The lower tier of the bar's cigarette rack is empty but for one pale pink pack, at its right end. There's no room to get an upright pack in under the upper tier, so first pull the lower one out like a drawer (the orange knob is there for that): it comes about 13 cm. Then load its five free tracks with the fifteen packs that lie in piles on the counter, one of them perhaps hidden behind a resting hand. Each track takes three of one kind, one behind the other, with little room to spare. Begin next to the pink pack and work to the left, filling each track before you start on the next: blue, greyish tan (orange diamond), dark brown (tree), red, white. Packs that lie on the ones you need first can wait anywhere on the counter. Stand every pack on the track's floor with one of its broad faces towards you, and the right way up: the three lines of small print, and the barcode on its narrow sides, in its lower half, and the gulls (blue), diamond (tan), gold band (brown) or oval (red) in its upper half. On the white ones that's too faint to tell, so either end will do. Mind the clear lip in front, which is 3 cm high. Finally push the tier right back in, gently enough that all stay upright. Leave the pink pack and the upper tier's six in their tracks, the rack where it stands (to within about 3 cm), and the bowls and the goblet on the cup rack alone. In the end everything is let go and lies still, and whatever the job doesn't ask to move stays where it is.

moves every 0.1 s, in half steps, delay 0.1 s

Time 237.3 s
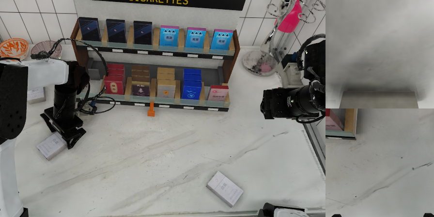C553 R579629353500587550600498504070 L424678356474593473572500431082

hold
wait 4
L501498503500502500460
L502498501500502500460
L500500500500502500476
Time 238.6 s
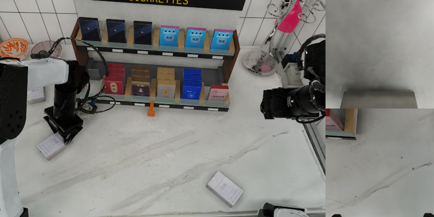C553 R579629353500587550600498504070 L424678356474593474572501431049

L506474492499498494490
L511454495502494489490
L521424519520486478490
L527396545538478466490
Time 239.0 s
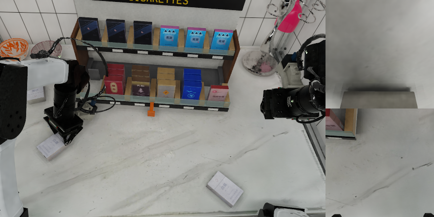C553 R579629353500587550600498504070 L425677356476593473573499431049

L529372571561468457490
L530364586573464451490
L532366598581464449490
L534368609588464449490
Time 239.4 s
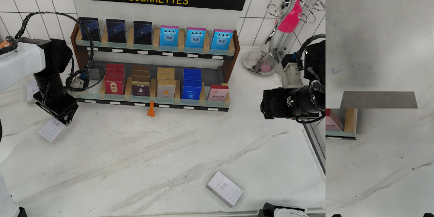C553 R579629353500587550600498504070 L427662362494600494580501440049

L533370615592466452490
L530366618596466452490
L523356625604464455490
L516342628611464455490
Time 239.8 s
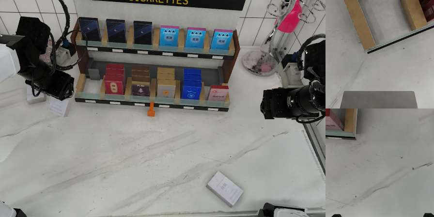C553 R579629353500587550600498504070 L431645376514591540591504459049

L511332624617460457490
L509322621625458460490
L516332601625458463490
L522338581626458465490
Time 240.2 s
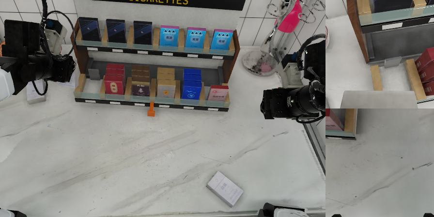C553 R579629353500587550600498504070 L433634390515561578598503479049

L533392562603466471490
L540440552585472476490
L537510545549480485490
L529560535522488493490
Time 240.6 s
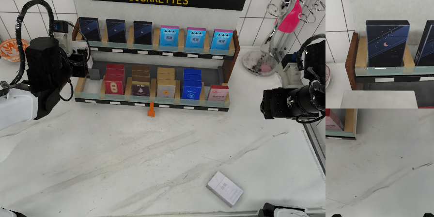C553 R579629353500587550600498504070 L442632399509528595600500490049

L510542524511490495490
L499522516507492497490
L493490510512494496490
L494474508515494496490
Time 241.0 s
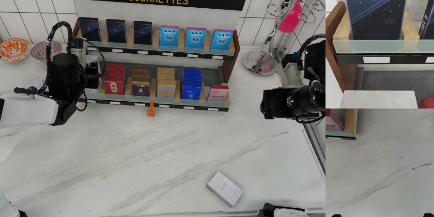C553 R579629353500587550600498504070 L445646402506532595600501493049

L497470508515496496490
L498472506513496495490
L498474506513496495490
L498474506513496495490
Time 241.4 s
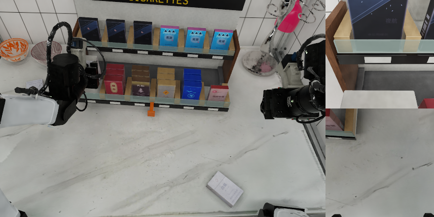C553 R579629353500587550600498504070 L445645402506531595600501494049

L498474506513498495490
L498480503509498497490
L499490502507500497490
hold
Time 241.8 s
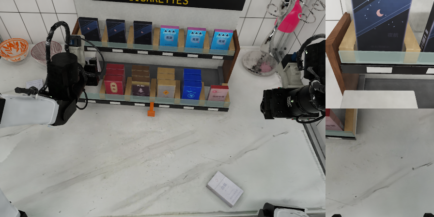C553 R579629353500587550600498504070 L444642403505526596600499495049

hold
hold
hold
L501504498
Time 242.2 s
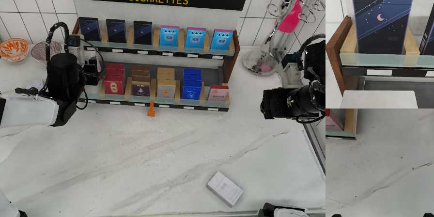C553 R579629353500587550600498504070 L444642403505525597600499495049

L501504498
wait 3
L502504501
L502508501497500501490
L502524501493500503490
L501536503491500503490
L501548503488500504490
L501554503487500505490
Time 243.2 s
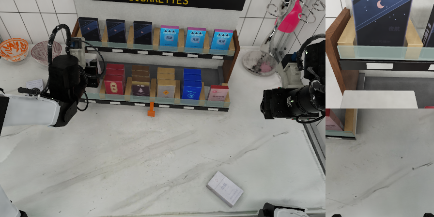C553 R579629353500587550600498504070 L444646403505528596600500495049

L500552507487500505490
L498548511487500505490
L496532512491500503490
L496514517
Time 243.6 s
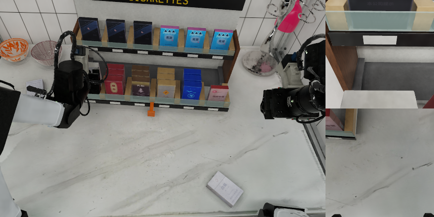C553 R579629353500587550600498504070 L444655403504535594600501495049

L494498515
L496498512
L496500509
L496498509
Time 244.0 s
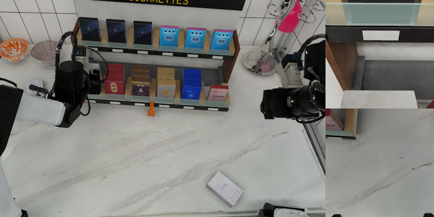C553 R579629353500587550600498504070 L444656404504536593600502495049

L496498509
L496498509
L497498508
L498498503
hold
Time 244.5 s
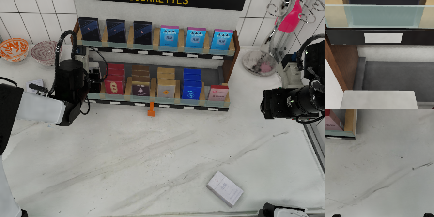C553 R579629353500587550600498504070 L444656405504536593600501496049

hold
hold
L500500500499500502522
L500500500499500502522
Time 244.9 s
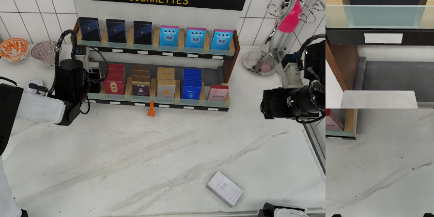C553 R579629353500587550600498504070 L444656405504536593600502496051

L500500500500500500515
hold
L500494500
L500496500
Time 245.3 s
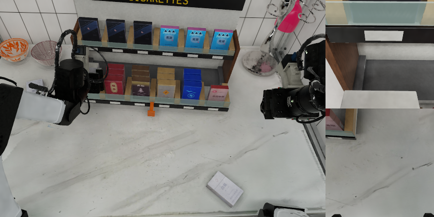C553 R579629353500587550600498504070 L444656405503537593600502496069

L500496500
L500496500
L500492500
L500488500
L495482494500496500500
L489476488497492501500
L481458475486484503500
L473436462479478502500
L455422459467472499500
L443426456455470498500
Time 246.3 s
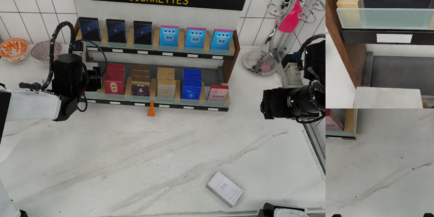C553 R579629353500587550600498504070 L441651402498543590600503501069

L419468456437470496500
L392510452424470494500
L379550443412472490500
L387570439405476486500
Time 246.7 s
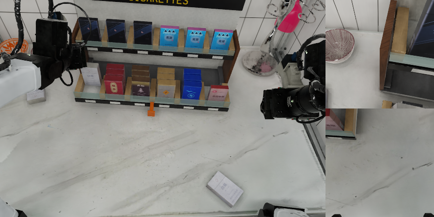C553 R579629353500587550600498504070 L429635402487559580599501515069

L404594441405482483500
L417602440407488480500
L419612449415492478500
L418612460424494479500
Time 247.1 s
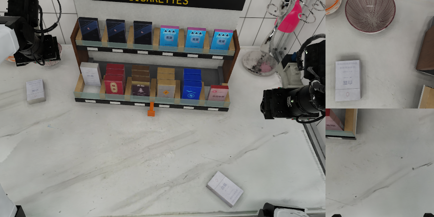C553 R579629353500587550600498504070 L412640401484582555597502525069

L427614469438496481500
L438614474448498484500
L466594472460500487500
L485572475472502491500
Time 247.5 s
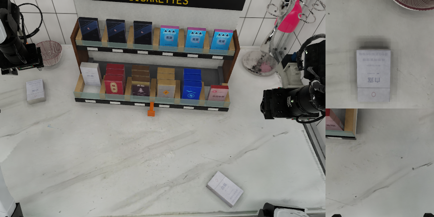C553 R579629353500587550600498504070 L395657400489596526595502531069

L503540478482502495500
L508518481488502496500
L507510483489502498500
L507510483489500498500
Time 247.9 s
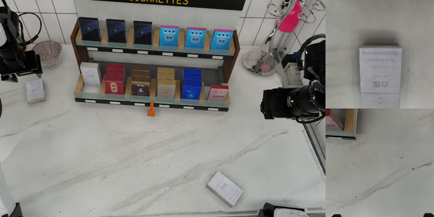C553 R579629353500587550600498504070 L394662399491598520595502531069

L507512483489500498500
L507514483489500498500
L506514485492500497500
L507510490494500498500
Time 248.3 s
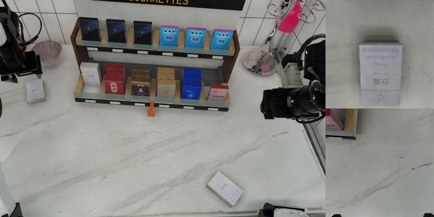C553 R579629353500587550600498504070 L394663398492598518595502531069

L505504493
L503504495
hold
hold
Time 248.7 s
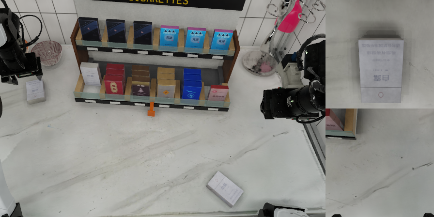C553 R579629353500587550600498504070 L394663397492598516595502531069

hold
L502506497498500499514
L503510492494500498514
L506528485486500495508
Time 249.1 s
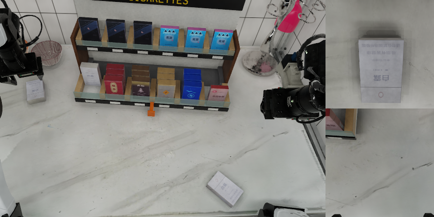C553 R579629353500587550600498504070 L394663397492598516595502531079

L506542480480500494500
L507558483475498490500
L505564489472498491500
L502556501478498492500
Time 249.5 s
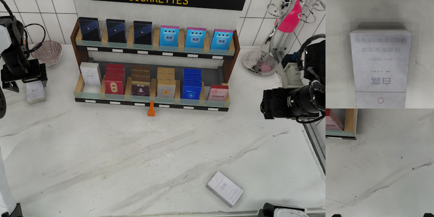C553 R579629353500587550600498504070 L395671396496600506595502530083

L500550507483498493500
L498530506489498495500
L497514508495498497500
hold
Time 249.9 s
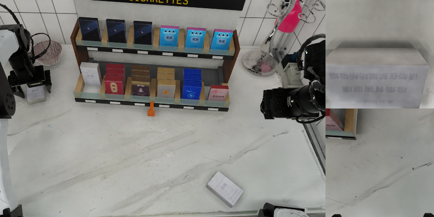C553 R579629353500587550600498504070 L395680398498600498595502530083

L498494499
L497492498
L497494498
L497496498
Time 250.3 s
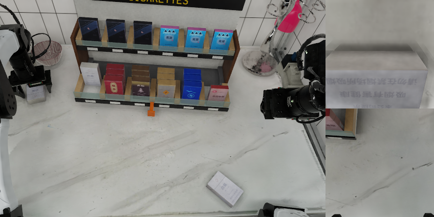C553 R579629353500587550600498504070 L395680398499600498595502530083

L497498498
hold
hold
hold
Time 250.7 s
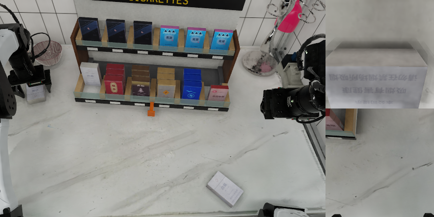C553 R579629353500587550600498504070 L395679398499600497595502531083

hold
hold
hold
L500502500500500500460
L500502500500500500460
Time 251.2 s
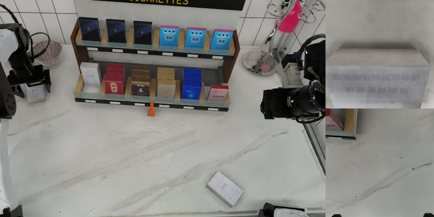C553 R579629353500587550600498504070 L395679398499600497595502531074

L500502500500502500476
L500500500500502500493
L500502500500502500493
L500502500500500500493
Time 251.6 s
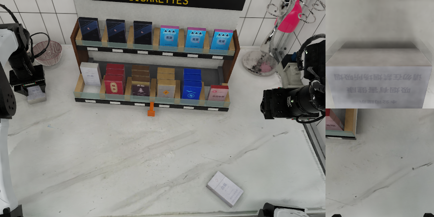C553 R579629353500587550600498504070 L395679398499600497595502531049

L498498506503500502490
L498496511508500503490
L502480504509502504490
L508466496512502504490
L526450469512502504490
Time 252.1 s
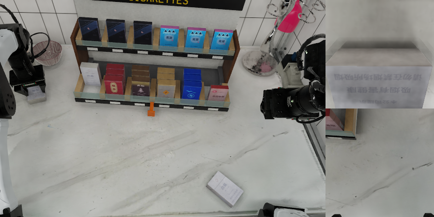C553 R579629353500587550600498504070 L395679398499600498595501531049

L542434449512502504490
L560436434511504502490
L574438439515504503490
L568466447515504503490
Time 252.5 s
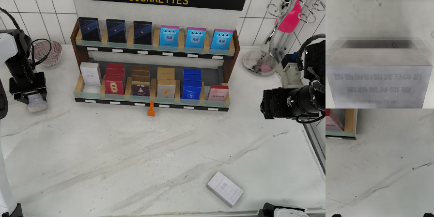C553 R579629353500587550600498504070 L401676386500600496595502530049

L556496454512504501490
L533514474509502501490
L515520489509500501490
L506506502511498502490
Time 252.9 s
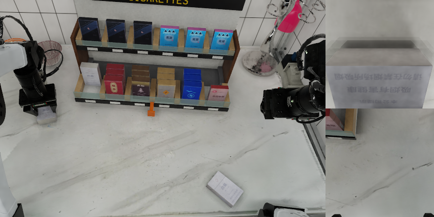C553 R579629353500587550600498504070 L409678376500600494596502527049

L505500503509500501490
L504498505506500502490
L503498502
L504498501
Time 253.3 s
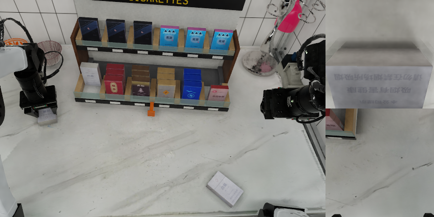C553 R579629353500587550600498504070 L409679376500600496596501527049

L504498498
L504496498
L504496498
L504496498
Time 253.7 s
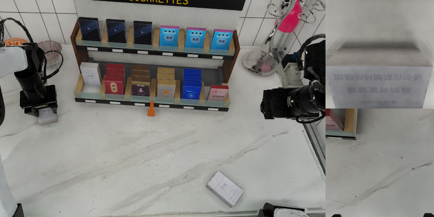C553 R579629353500587550600498504070 L409679376500600497596501527049

L502496497
L502496497
L502496497
L502496497
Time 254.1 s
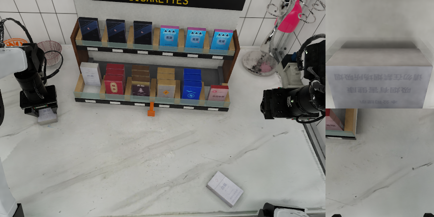C553 R579629353500587550600498504070 L409679376499600498596501527049

L502498497
L502498497
L501498498
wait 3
L500496500500500500536
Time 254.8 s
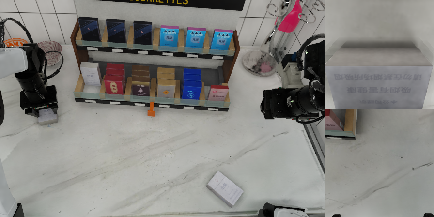C553 R579629353500587550600498504070 L410679376499600498596501527049

L500498500500500500536
L499498502502500501523
hold
L498498503
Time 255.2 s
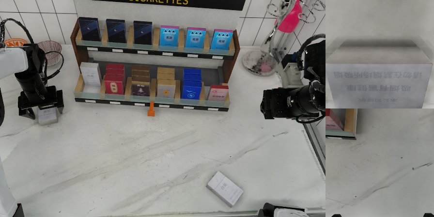C553 R579629353500587550600498504070 L410680375499600497596501527083

L498496503
L499494497498500499500
L501492488496500499500
L502480480483500496500
L500472471471500492500
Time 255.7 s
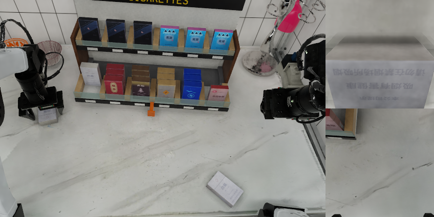C553 R579629353500587550600498504070 L410679374499600495596502527083

L496468499464500489500
L492484519456500487500
L486522531460500487500
L485546526465500488500
